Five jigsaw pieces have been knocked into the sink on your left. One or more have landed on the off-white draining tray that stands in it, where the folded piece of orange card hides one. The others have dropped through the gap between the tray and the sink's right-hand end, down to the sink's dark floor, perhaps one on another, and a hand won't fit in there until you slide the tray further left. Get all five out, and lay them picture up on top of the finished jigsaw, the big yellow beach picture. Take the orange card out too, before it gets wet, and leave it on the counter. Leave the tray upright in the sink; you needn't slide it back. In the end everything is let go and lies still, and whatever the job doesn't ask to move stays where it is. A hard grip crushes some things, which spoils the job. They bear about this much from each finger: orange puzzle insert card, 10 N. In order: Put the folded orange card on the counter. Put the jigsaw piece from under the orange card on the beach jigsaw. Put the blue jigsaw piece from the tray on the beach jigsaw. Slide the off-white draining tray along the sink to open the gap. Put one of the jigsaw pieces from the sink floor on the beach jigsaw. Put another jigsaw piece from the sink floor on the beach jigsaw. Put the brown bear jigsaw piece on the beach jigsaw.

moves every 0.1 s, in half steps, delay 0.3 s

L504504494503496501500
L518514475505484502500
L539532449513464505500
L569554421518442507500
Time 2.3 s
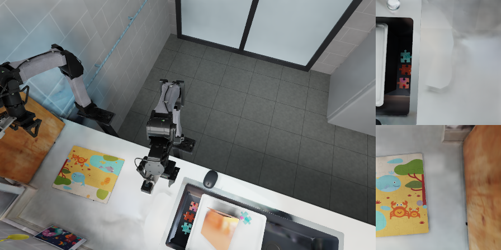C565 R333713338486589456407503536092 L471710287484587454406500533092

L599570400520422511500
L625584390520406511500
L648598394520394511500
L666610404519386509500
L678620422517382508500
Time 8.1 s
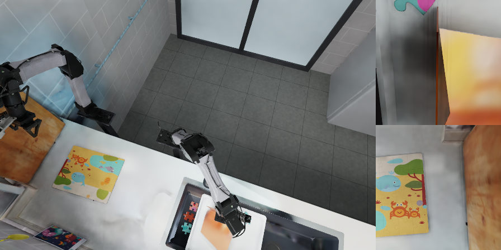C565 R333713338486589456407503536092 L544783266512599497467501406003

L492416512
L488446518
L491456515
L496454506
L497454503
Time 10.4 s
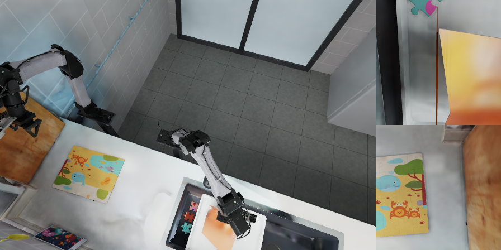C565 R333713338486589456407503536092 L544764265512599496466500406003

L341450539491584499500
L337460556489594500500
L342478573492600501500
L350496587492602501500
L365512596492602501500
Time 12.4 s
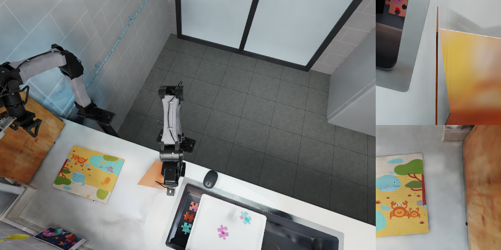C565 R333713338486589456407503536092 L484764304499599489400500510003

hold
hold
hold
L501514502
L501526502
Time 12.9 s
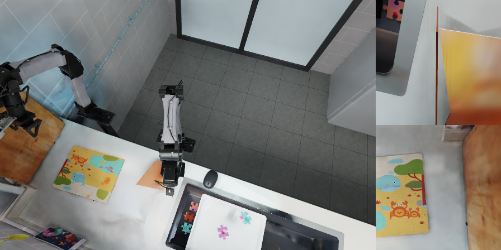C565 R333713338486589456407503536092 L483764304498599487401499511003

L501536502
L500538496
L501524491
L501512491
L501504491499500498538
L500504496502500499538
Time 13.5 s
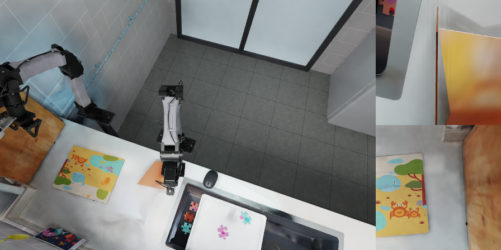C565 R333713338486589456407503536092 L483770305498599488401499511003

L499506498502500499520
L502506499
L502504499
L501504502
L501474502502500499534
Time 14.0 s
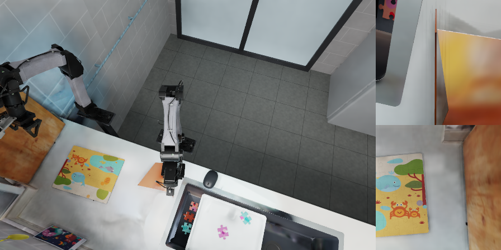C565 R333713338486589456407503536092 L483770304498599487401499511040

L500444500502500499534
L501418497500500500518
L500400500
L501430513
L503460523508500499500
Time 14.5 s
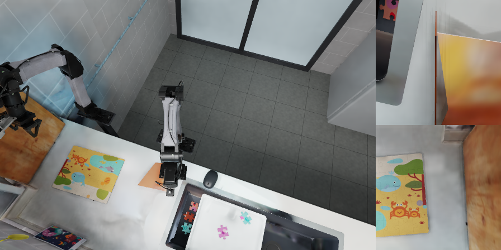C565 R333713338486589456407503536092 L483765302498599485401499511073

L503484527508500499500
L502486521506500499500
L504484514
L502484510
L502484506
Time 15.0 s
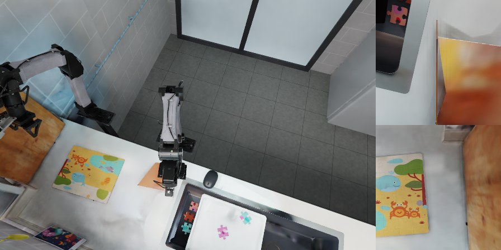C565 R333713338486589456407503536092 L483758302498599486401499511074

L501486502
L501492502
L501496502
hold
hold
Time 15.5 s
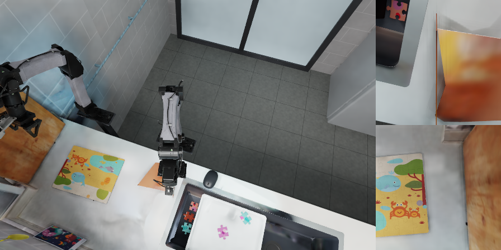C565 R333713338486589456407503536092 L483757303498599488401499511074

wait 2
L501498493500498500500
L507494480500494500500
L515488459502488499500
L526488439504480500500
L540492420509472501500
L552496408509466501500
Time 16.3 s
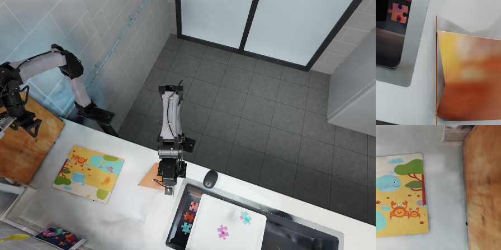C565 R333713338486589456407503536092 L483754301498599486401499511074

L565502396512460502500
L578514391512456502500
L592530389514454503500
L604546393514452503500
L615562401517452504500
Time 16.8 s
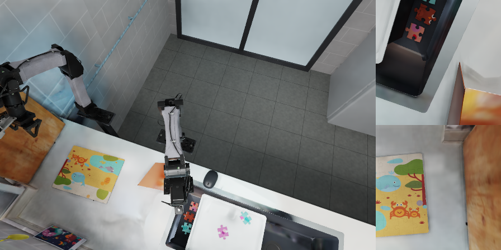C565 R333713338486589456407503536092 L494751280500599488400499492074

L620576414515452505500
L620590430515452505500
L617598448515454505500
L610600462515458505500
L598600476516462506500
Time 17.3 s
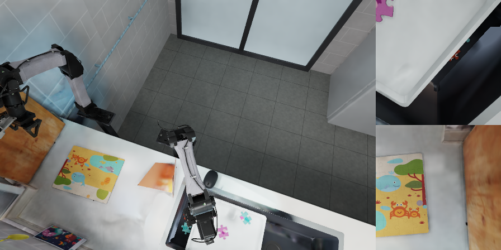C565 R333713338486589456407503536092 L518760257501600492407498464074

L582592489515468505500
L561580500515474505500
L537564510513480505500
L519546514512486503500
L508536514510490504500
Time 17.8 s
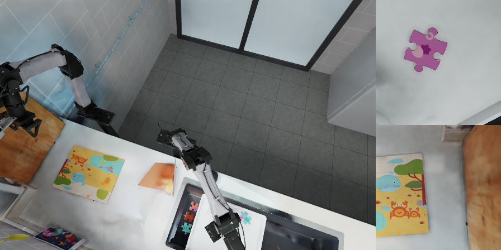C565 R333713338486589456407503536092 L537775249500600495416497446074

L504532514510492502500
L504534514510492502500
L503536516510492504500
L503536516510494504500
L504534516510494504500
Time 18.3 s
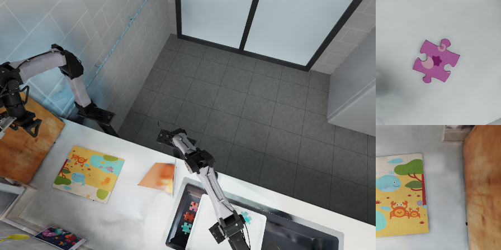C565 R333713338486589456407503536092 L539776248500600496418497443074

L504526514510496502500
L502514510504498500500
hold
L501496502
L501496502
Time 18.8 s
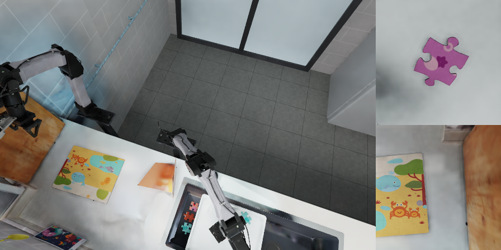C565 R333713338486589456407503536092 L540781250497600500419498441074

L502494499
L503492497
L502490495
L502490495
L503488492
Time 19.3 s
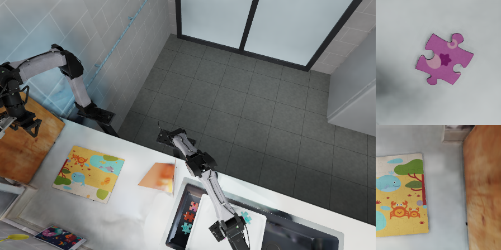C565 R333713338486589456407503536092 L539782251497600502419499441074

L502486490
L503486492
L503486492
L501488493
L500492496
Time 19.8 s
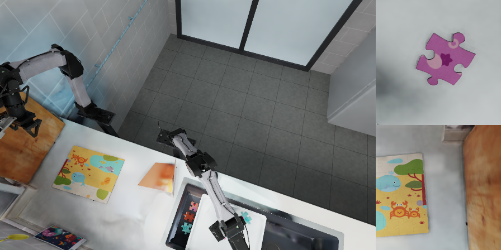C565 R333713338486589456407503536092 L539782251498600502419499441074

L500496496
hold
hold
hold
L501504497500506500500
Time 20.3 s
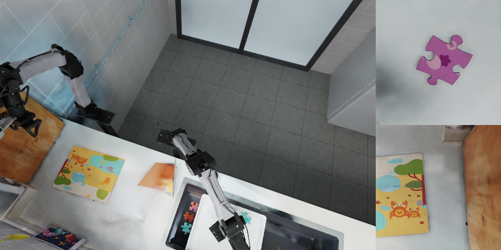C565 R333713338486589456407503536092 L540781251498600501419499441074

L505520491500522500500
L510542487500542500500
L512566482500562500500
L515588483503572501500
L512602488507570501500
L508598494508556503500
L506574499508538503500
L504552500505522502500
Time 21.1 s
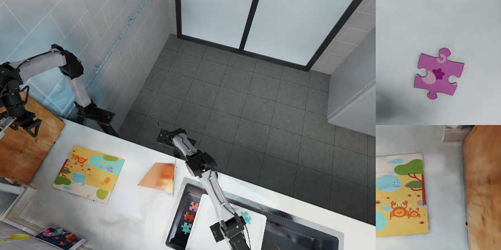C565 R333713338486589456407503536092 L541785247500600498405499468074

L502544504506512504500
L501544506506506504500
L501544506508504503500
L501544506508504503500
L499540509509502505500
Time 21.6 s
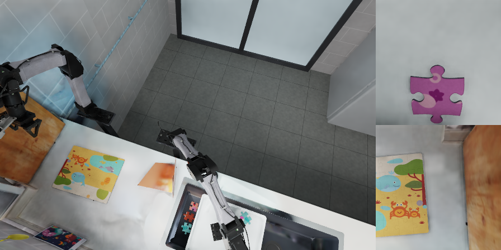C565 R333713338486589456407503536092 L541789246500600498401500483074

L499528509506500504500
L500510504
hold
L500496500
L500496500
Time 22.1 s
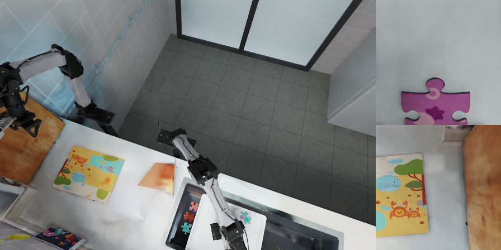C565 R333713338486589456407503536092 L542795247499600502401499484074

L500496500
L500496500
L498496501
L498496501
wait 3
L498504501
L498512501
L499520503
L497526503
L496532506
L494534511
L495526509
L495524509
L495524509
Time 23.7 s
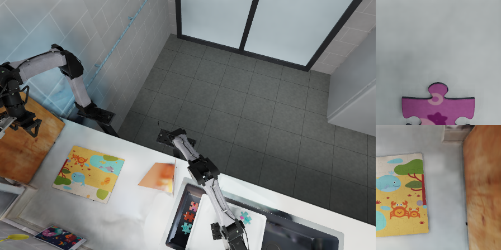C565 R333713338486589456407503536092 L542797247499600501401499484074

L493524509
L493524509503500501495
L493524509503500501495
L495524509503500501492
L498522510504500500492
L498522510504500500492
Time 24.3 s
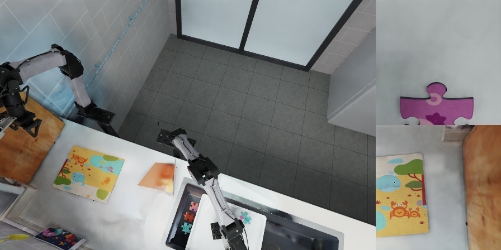C565 R333713338486589456407503536092 L541797247498600500401498484069

L498522510506500499492
L498522510506500499492
L498522512506500499492
L498522512506500499492
L498522512506500499492
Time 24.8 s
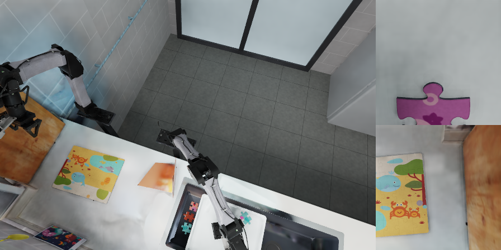C565 R333713338486589456407503536092 L541797247498600499401498484055

L498522512506500499492
L500522511506500499492
L500522511506500499492
L500520511506500499495
L500520511506500499495
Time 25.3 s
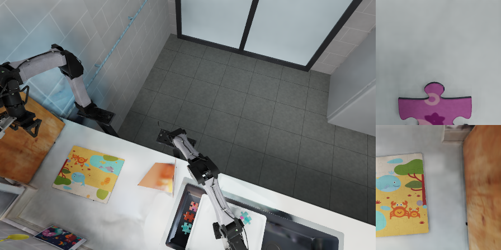C565 R333713338486589456407503536092 L541797247498600499401498484045

L501478506506500499506
L502434506506500499500
L504390500
L502352499
L496378506
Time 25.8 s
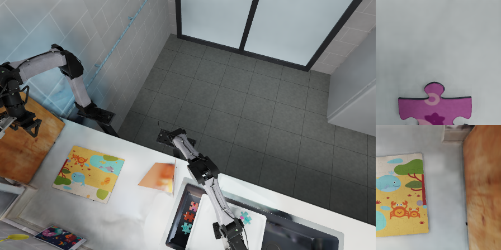C565 R333713338486589456407503536092 L541796247499600500401499484045

L487428521507500506500
L481476532515500509500
L484482524509500507500
L490480513504500505500
L494474507
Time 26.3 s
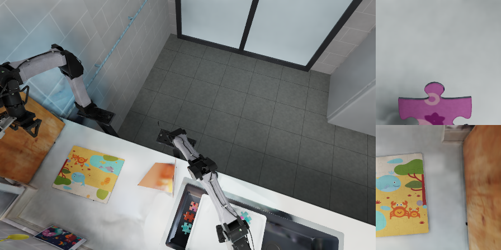C565 R333713338486589456407503536092 L543780245500600499401500484045

L495474504
L498476501
L498486501
L500492500
L501492497
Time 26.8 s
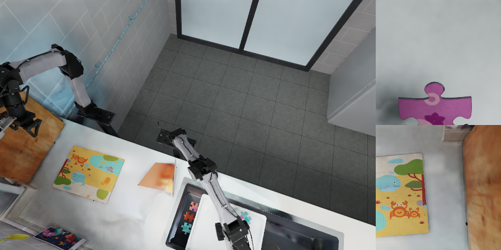C565 R333713338486589456407503536092 L542779247499600502401499484045

L501492497
L500492496
L500492496
L500492496
L500492496
L500492496
L500492496
L500492496
L492492492497502499500
L467494484497510499500
L431494471498518501500
L386494457500530500500
L336496446500544500500
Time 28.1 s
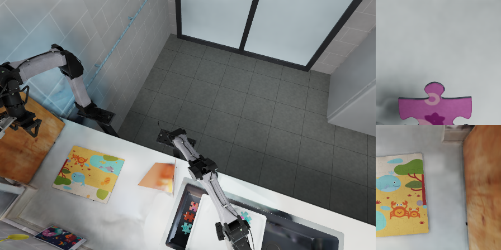C565 R333713338486589456407503536092 L542779247499600502401499484045

L294500449500554500500
L270502459500560500500
L255500471496564500500
L243500489494566501500
L234504517496570500500
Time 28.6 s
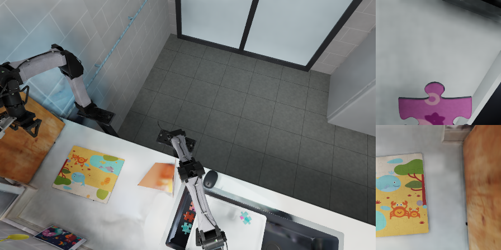C565 R333713338486589456407503536092 L510777239499600504401498511045

L229504543494572501500
L235506571494574502500
L249506600494574502500
L268506620494572502500
L291508637494570502500
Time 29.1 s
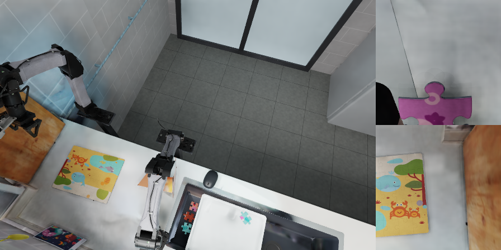C565 R333713338486589456407503536092 L454776245501600504418498558045

L316508645495566504500
L346510648497560503500
L374512643497554503500
L401512629497548503500
L426512612497540503500
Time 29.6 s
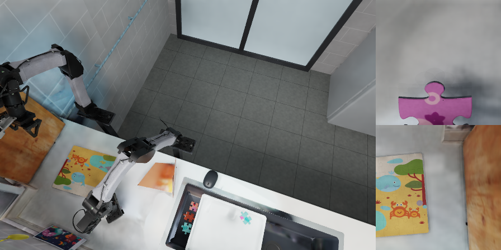C565 R333713338486589456407503536092 L411776275502600503456498590045

L447510585497530503500
L466510558497520503500
L482510529497510503500
L492510512
L496510506
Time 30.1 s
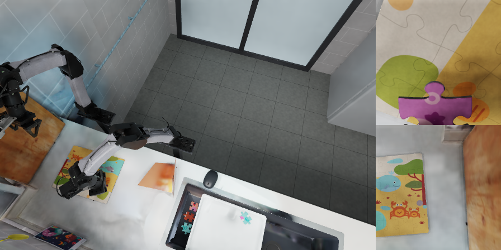C565 R333713338486589456407503536092 L395776298502600502481498598045

L496510506
L496510506
L496510506
L497508503
L496504502
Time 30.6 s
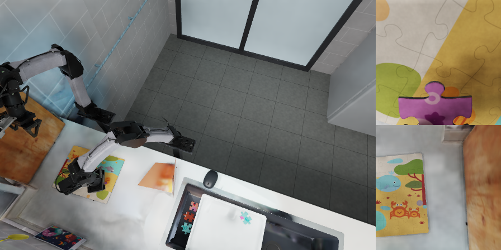C565 R333713338486589456407503536092 L395777299502600502482499598045

hold
hold
hold
hold
hold
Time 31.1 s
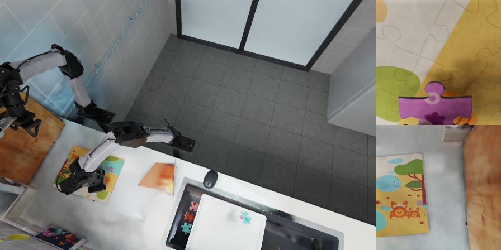C565 R333713338486589456407503536092 L395778298501600501482499598045

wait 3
L503512501
L503522501
L502532499
L497534497
L494526496
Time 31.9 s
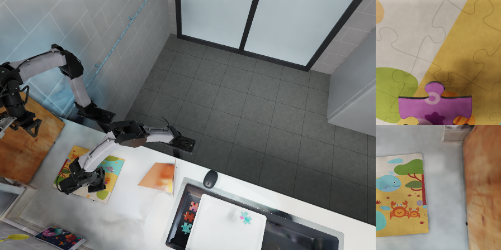C565 R333713338486589456407503536092 L395779299502600502483499598045

L494518496
L494514496500500500518
L497512497502500499518
L499512498501500497511
L499512498
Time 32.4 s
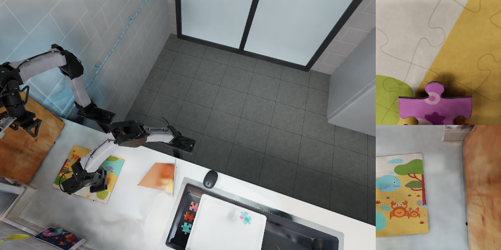C565 R333713338486589456407503536092 L395781299501600501483499598051

L499512498
L499512498
L499480498501500497511
L499446498502500499511
L499444498500500500506
L509460505
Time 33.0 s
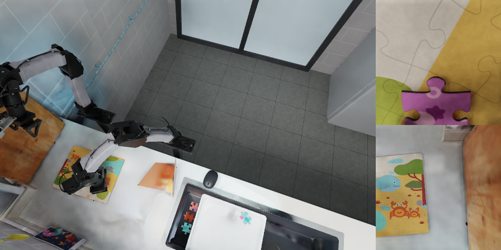C565 R333713338486589456407503536092 L395782299501600501483499598067

L517478510504500494500
L517482510504500494500
L515482509
L511482506
L509482505
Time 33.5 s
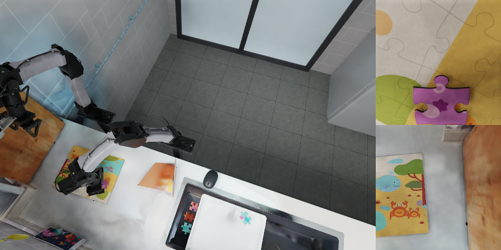C565 R333713338486589456407503536092 L393777298500600500483500598073

L504482500
L502484499
L499486498
L499488498
L498490496
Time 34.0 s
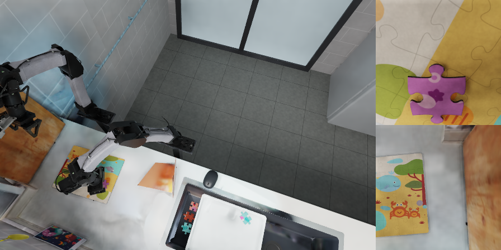C565 R333713338486589456407503536092 L395776299502600502483498598073

L498494496
L499498498
hold
hold
hold
